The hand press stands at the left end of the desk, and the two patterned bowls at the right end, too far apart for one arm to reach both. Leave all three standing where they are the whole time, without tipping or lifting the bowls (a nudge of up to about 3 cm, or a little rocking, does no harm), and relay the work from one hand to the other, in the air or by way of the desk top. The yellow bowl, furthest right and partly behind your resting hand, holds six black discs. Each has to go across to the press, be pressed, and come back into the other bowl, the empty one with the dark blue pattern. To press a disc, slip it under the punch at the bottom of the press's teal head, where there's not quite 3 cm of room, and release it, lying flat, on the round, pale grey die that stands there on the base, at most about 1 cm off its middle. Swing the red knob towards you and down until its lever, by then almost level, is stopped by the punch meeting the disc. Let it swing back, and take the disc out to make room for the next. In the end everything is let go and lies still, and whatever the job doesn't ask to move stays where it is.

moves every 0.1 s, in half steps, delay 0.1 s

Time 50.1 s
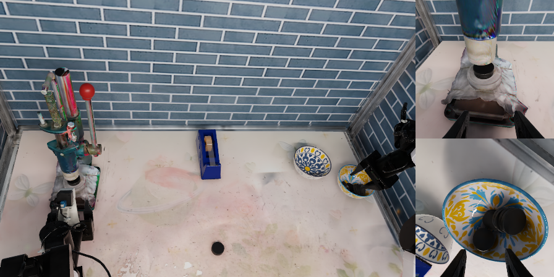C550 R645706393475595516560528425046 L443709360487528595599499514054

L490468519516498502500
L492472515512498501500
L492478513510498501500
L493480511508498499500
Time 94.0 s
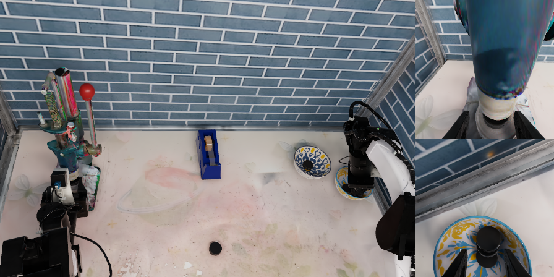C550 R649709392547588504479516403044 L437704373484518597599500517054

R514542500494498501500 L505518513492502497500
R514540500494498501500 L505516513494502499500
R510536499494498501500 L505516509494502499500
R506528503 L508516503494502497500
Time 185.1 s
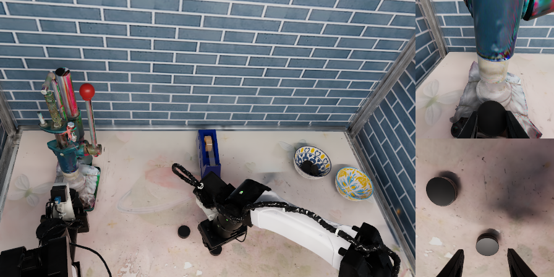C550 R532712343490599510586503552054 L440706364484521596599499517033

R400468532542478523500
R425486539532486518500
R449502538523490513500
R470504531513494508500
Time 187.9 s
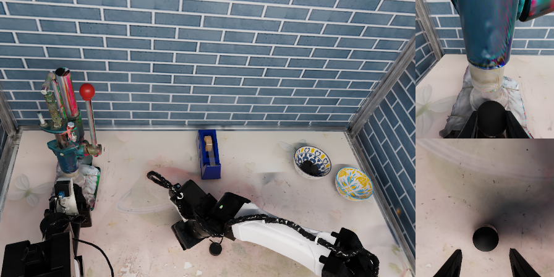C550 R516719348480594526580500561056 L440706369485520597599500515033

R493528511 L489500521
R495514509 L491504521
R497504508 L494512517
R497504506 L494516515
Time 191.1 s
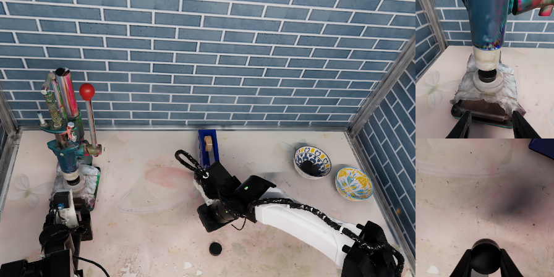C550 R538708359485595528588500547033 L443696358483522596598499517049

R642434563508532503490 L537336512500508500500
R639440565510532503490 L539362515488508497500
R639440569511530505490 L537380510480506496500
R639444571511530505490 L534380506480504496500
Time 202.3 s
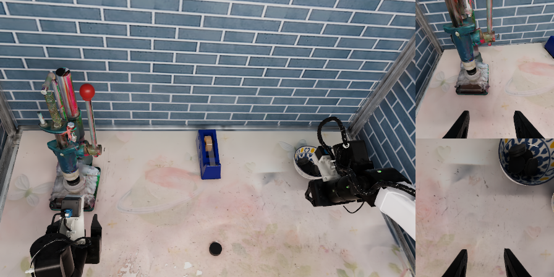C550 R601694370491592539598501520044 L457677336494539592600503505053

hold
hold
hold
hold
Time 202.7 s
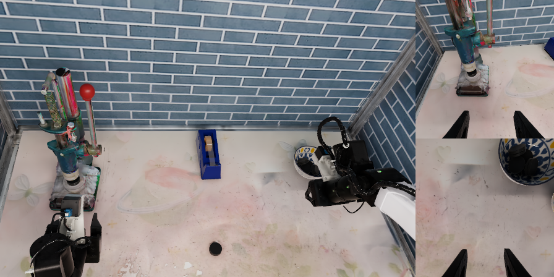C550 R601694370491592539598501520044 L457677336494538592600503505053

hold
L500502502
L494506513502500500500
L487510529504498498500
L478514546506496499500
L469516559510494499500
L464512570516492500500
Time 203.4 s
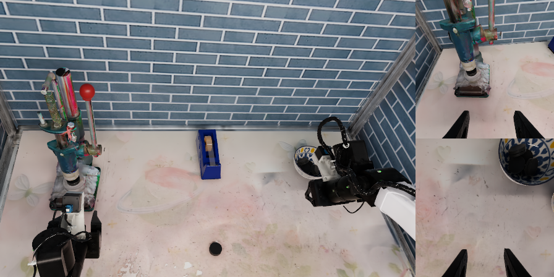C550 R601694370491592539598501520044 L456684341494540591600503506053

L457508577522492501500
L454504583528492499500
L450504581532490500500
L453508575534490500500
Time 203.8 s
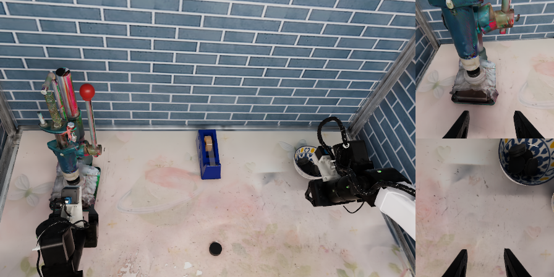C550 R601694370491592539598501520044 L450695352491539592600502509053

L458512566534490500500
L461512556532492502500
L464508546532492502500
L468500536530492502500
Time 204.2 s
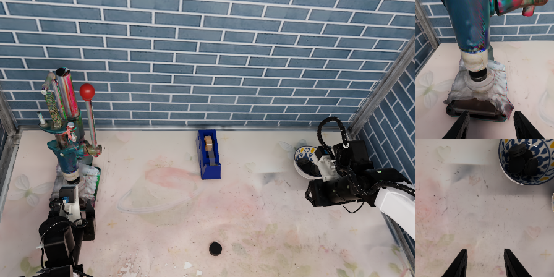C550 R601694370491592539598501520044 L445705359489532594599501512053

L473494527526494501500
L478486520522494501500
L482478514516496500500
L489476511512496499500
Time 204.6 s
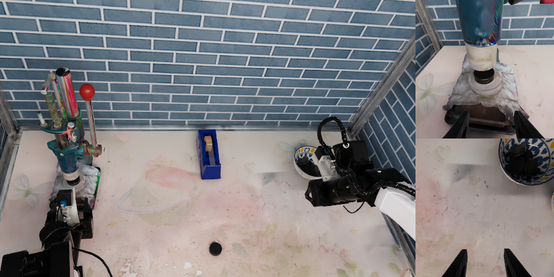C550 R601694370491592539598501520044 L443708361487525596599501514053

L491482509508496497500
L491488507506496497500
L491490507504496496500
L491492507
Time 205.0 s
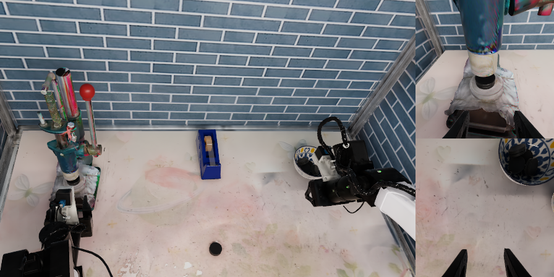C550 R601694370491592539598501520044 L443706362486522597599501514053

L493496505
L496500502
L496502500
hold
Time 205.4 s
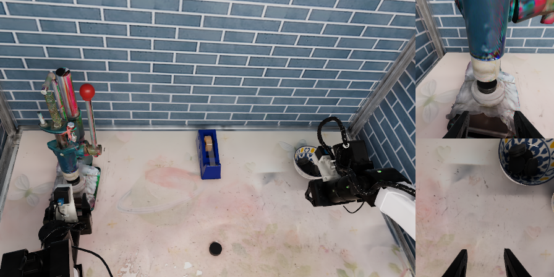C550 R601694370491592539598501520044 L442705362485521597599499515053

hold
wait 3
L496502516
L493504529
L489506541
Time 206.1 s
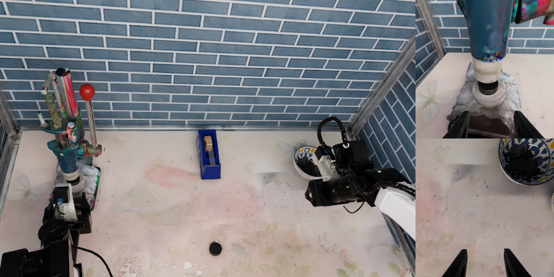C550 R601694370491592539598501520044 L441704365485520597599499516053

L491510539
L494516532494500499500
L497516524494500499500
L502518520494502497500
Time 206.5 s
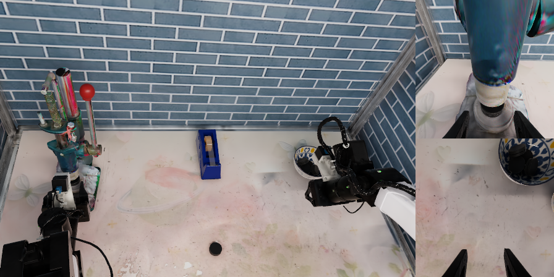C550 R601694370491592539598501520044 L438704371484518597599500516053

L504518517492502497500
L504516515494502497500
L506516515494502499500
L506518515494502499500
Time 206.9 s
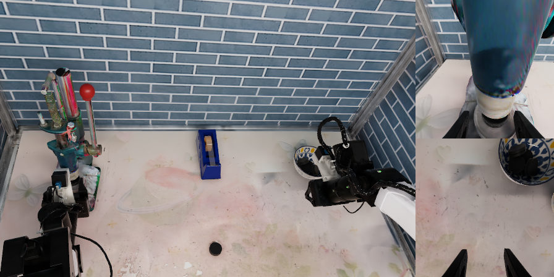C550 R601694370491592539598501520044 L438705374484519597599500516053

L506518517494502499500
L507514511
L509512505
L510512501
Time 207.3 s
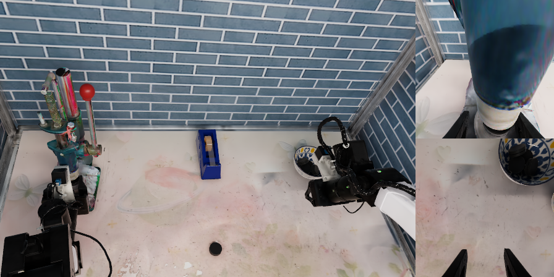C550 R601694370491592539598501520044 L437705375484519597599500517053

L510512501
L508510501
L510510501
L506508501
L506506501
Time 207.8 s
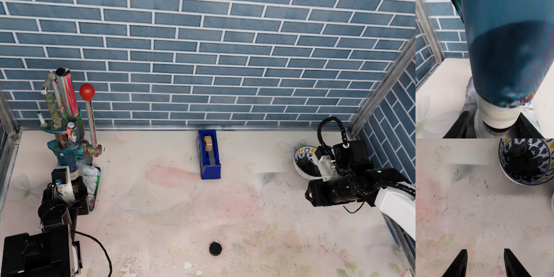C550 R601694370491592538598501520044 L437706375484521596599499517053

L504502500
hold
hold
hold
L502500500500500500467
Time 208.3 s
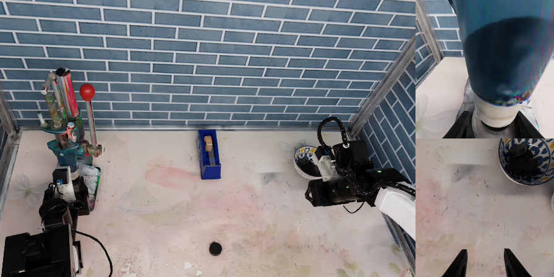C550 R601694370491592538598501520044 L437707375484521596599499516053

L502500500500500500467
L500502498500500500482
L496502498500500500488
L498502498500500500488
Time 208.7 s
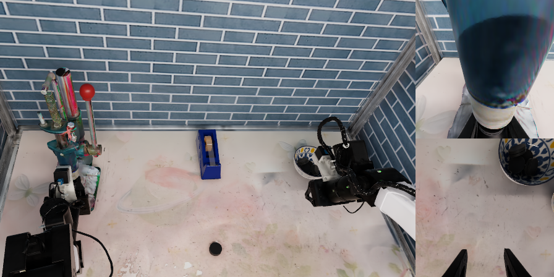C550 R601694370491592538598501520044 L438706376485521597599499516033

L500502498500500500488
L504502484
L506502468
L510502453
L513502443
L515496423
L515492407
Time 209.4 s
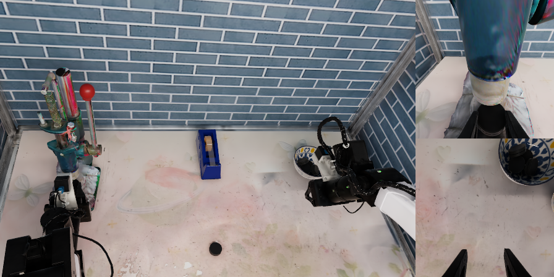C550 R601694370491592538598501520044 L440706368484519597599499516033

L541490394494504499490
L567486391494510499490
L611474432500520502490
L640462474505526505490
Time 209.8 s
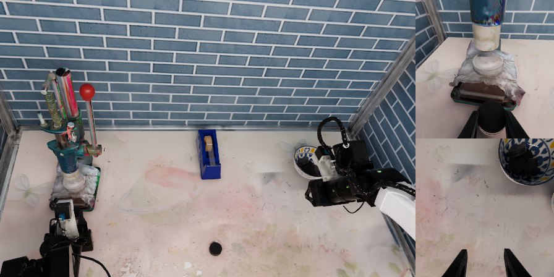C550 R601694370491592538598501520044 L448710350487530595599498514033

L657468502505528505490
L649478499502524504490
L637486496498518502490
L634492494494516501490
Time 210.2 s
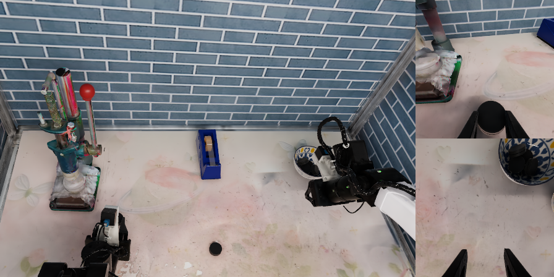C550 R601694370491592538598501520044 L478709350507531595600501492033

L635496496492516499490
L635492502492516499490
L626488507494512497490
L616490506494510497490
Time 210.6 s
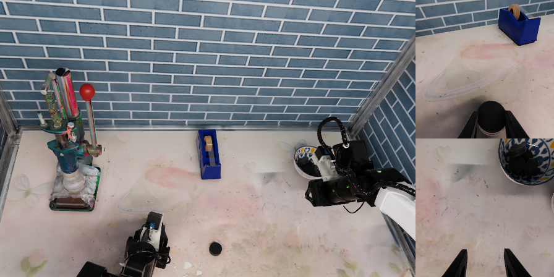C550 R601694370491592538598501520044 L503711349521537591597502477033

L580510503494506497490
L550530504
L518548502494496497490
L502542504500494496490
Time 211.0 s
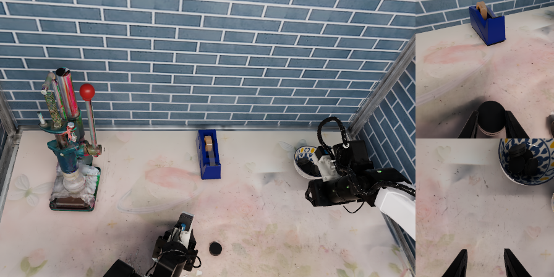C550 R601694370491592538598501520044 L516717348525542587596502471033

L499506510507496493490
L497500506505496495490
L498500502500498496520
L500500500500498498520
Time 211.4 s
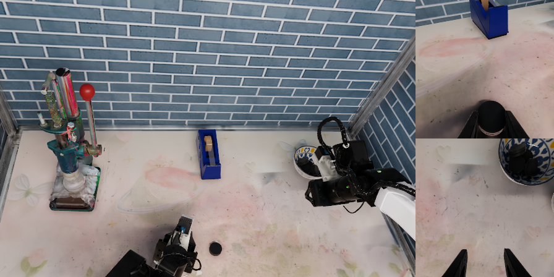C550 R601694370491592538598501520044 L516718349525539589596501472037

L498500500500498498515
L498496502
L498496502
L500496502
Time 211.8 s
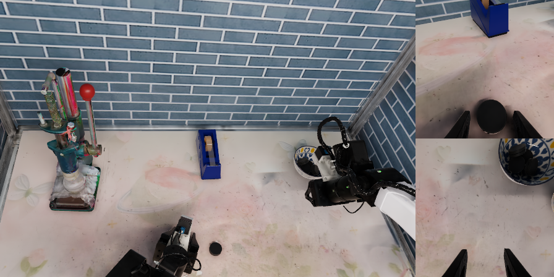C550 R601694370491592538598501520044 L516719349525540588596501473052

L500496502
L500496502
L496488485
L492480469
L491466437
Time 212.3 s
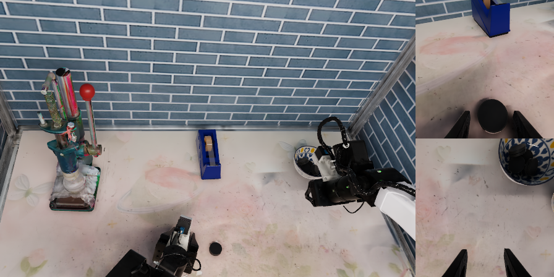C550 R601694370491592538598501520044 L514720347524541588596501474052

L496444415
L545452413504508496500
L584476419500512498500
L600504437496512502500
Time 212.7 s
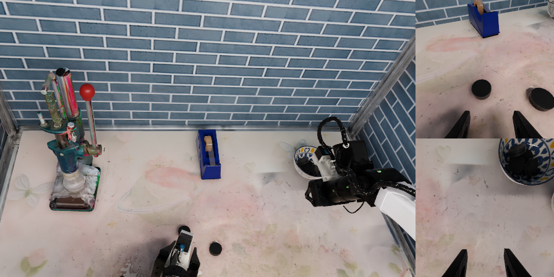C550 R601694370491592538598501520044 L521712334530537588595499468052

L589514448494508503500
L552514490
L522520519498492504500
L499522524497492506500
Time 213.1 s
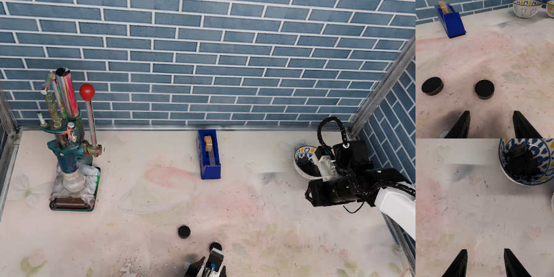C550 R601694370491592538598501520044 L535713328536538585592499462052

L494514515498494504500
L491504507
L493502505
L493502505
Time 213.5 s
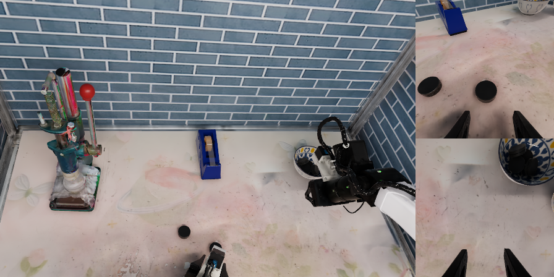C550 R601694370491592538598501520044 L535715329534539585593500463052

L493502505
L496502504
L498502502
hold
hold
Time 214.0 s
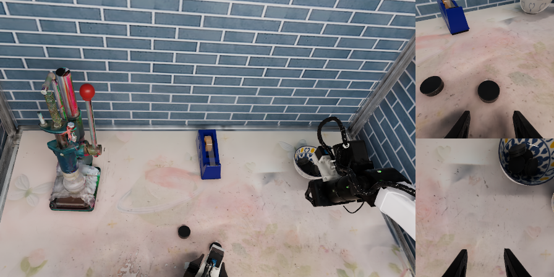C550 R601694370491592538598501520044 L535715330533540586593500464052

hold
hold
hold
L504504515
L507510527
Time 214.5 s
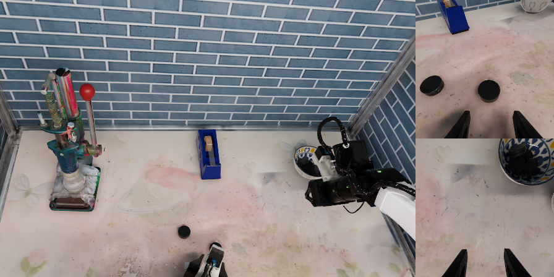C550 R601694370491592538598501520044 L535715330533540586593500464052

L505512523
L508514519
L514512516
L518508520500506500500
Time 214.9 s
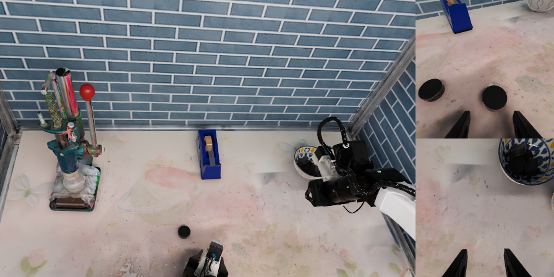C550 R601694370491592538598501520044 L535717334530541586594500467052

L516508518502506500500
L513504510502506500500
L511508505500508500500
L511508507500508500500
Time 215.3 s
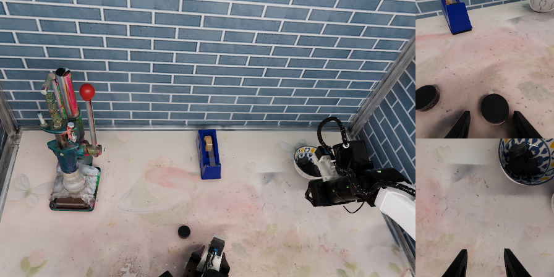C550 R601694370491592538598501520044 L536719337530541586594500467052

L514506514502506500500
L514506514502506500500
L513504506502508500500
L510502501502508500500
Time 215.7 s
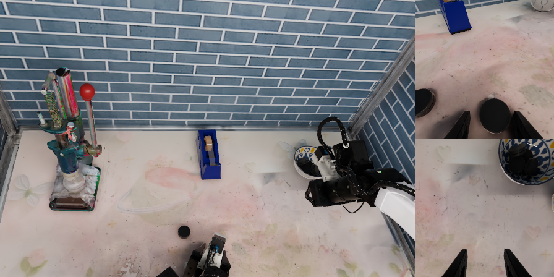C550 R601694370491592538598501520044 L536719339530541586594500467052

L508500499502506500500
L508500499502506500500
L508500499502506500500
L508500499502506500500
L508500499
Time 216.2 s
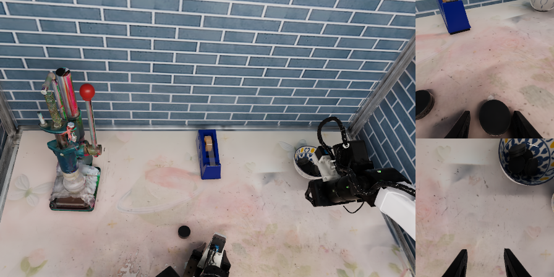C550 R601694370491592538598501520044 L537720339531540586594500466052

L506500499
hold
hold
hold
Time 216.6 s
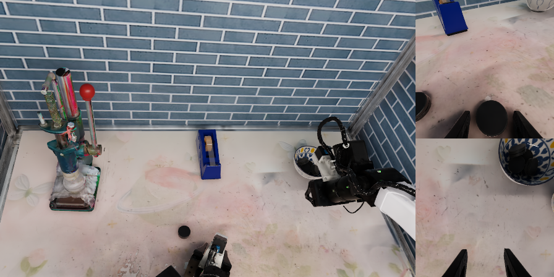C550 R601694370491592538598501520044 L537719339532540586593500465052

hold
hold
L500500500498500500468
L500500500498500500468
L500500500500500500483
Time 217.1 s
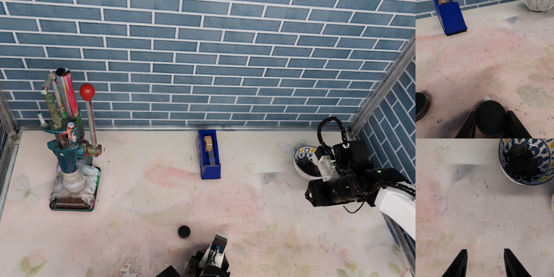C550 R601694370491592538598501520044 L538719339533540586593500464033

L498500500500500500488
L498500500500500500488
L498500500500500500488
R482500496500496500500 L498480500
R465502490500492500500 L498462500
R428506479498484500500 L466444502502494500490
R405510471498480500500 L435430506504490498490
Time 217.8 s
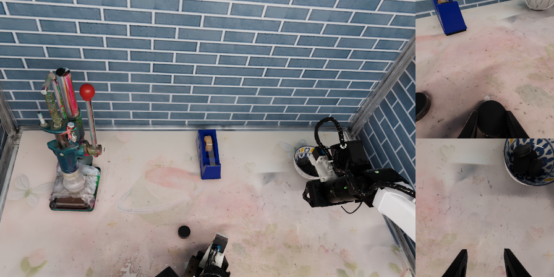C550 R596694369490592538597501525044 L537717339533540586593500464033

R379516464496476498500 L386446509506482499490
R370518460496474498500 L356470507508478501490
R364518462496472498500 L344488504508478503490
R361508468498474500500 L348480504512480499490
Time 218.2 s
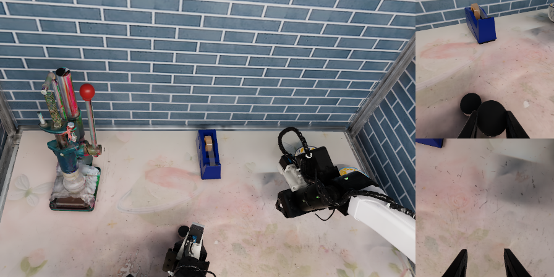C550 R574699360484594531591501542044 L514713341519540589598502478033

R360500471502474500500 L358460511519482496490
R358500471502476500500 L363448516525482495490
R361508468500480500500 L365448516525484495490
R363514468500484498500 L365450514525486497490
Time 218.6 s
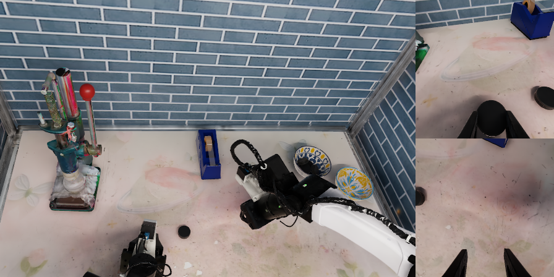C550 R549701354479594527582502558044 L487712344504537593600502495033

R367522466500492498509 L366454512524486499490
R369526466502500498509 L368456513522488501490
R386528473502504500509 L370464511520490500490
R402528480502508500500 L372474513518490500490
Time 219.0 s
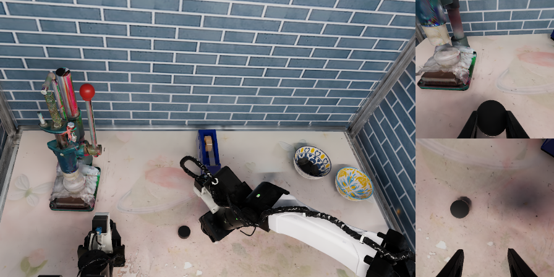C550 R526706347477594525577502564054 L460707345489529595599500511033

R442528499502510500500 L393476534516494502490
R468528512504510500500 L415476552516498502490
R494516517504510498500 L453480575512504503490
R496502520506508501500 L478492586508506503490
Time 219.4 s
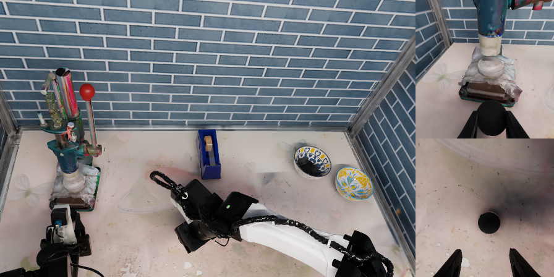C550 R519712344479595524578501563056 L441705352482522596598499519033

R494494517506506503500 L493502574502506500490
R494490517506504503500 L499512556
R494490517506504503500 L505512529
R494490517506504503500 L511512513
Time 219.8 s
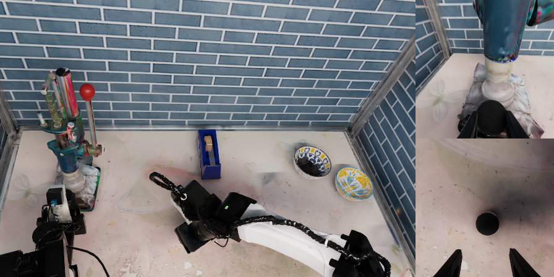C550 R518713345479595524578501562056 L438705363483520596598499518033

R496494516506504503500 L511508505
R499498510 L510506503
R499500506 L510504503
L510502503
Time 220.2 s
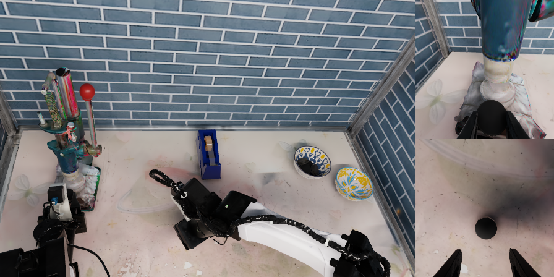C550 R518711347479594527579500561056 L438705363483521596598499518033

L508502503
L504502502
hold
hold
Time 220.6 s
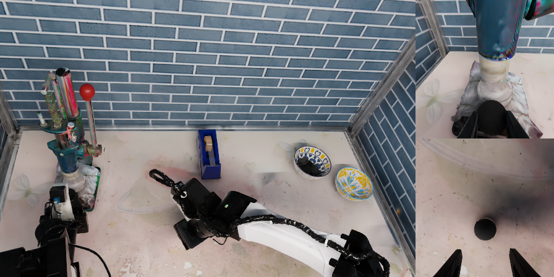C550 R518712347479594527579500561056 L439706363484522596599499517033

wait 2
R498516504 L505502509
R493530507 L508504519
R490546513 L505506527
R490554513 L499504526
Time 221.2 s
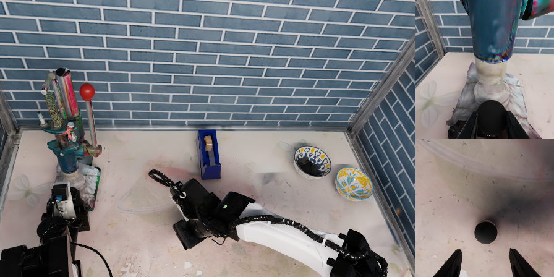C550 R517715348479594527579500561056 L441706366486521597599499515033

R493538511 L494504515
R493526511 L490498515
R491520511 L492498517
R491514509 L492498513
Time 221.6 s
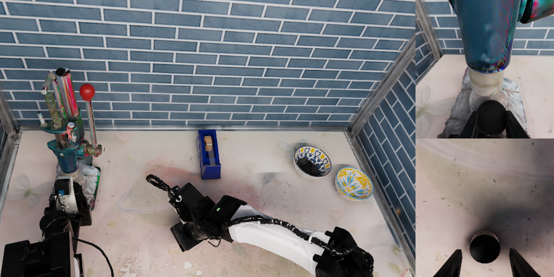C550 R516721349480594527580500560056 L440705369486520597599499514033

R493510505 L492502513
R496502502 L492508513
R496496502 L491506511
R496496502 L493508511
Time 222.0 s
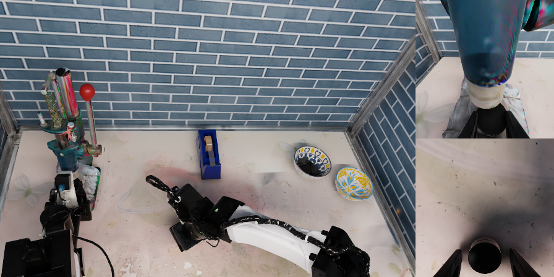C550 R516723350479594527580500560056 L440705372486521597599499514033

L493508511
L490510513
L490508513
L488504513
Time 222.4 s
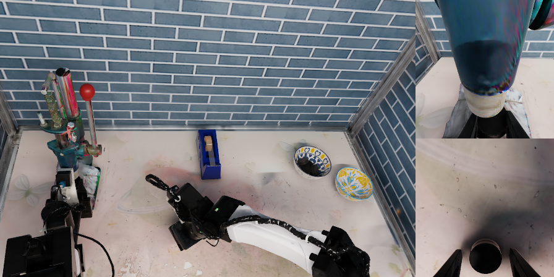C550 R515722350479594528580500560056 L440706374486521597599499514033

L491502509
L492502503
L494500501
L494500499
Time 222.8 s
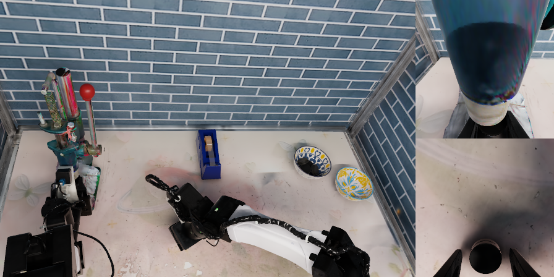C550 R515722350479594528579500561056 L439706375486521597599499515033

L494500499
L494500499
L496500500
hold
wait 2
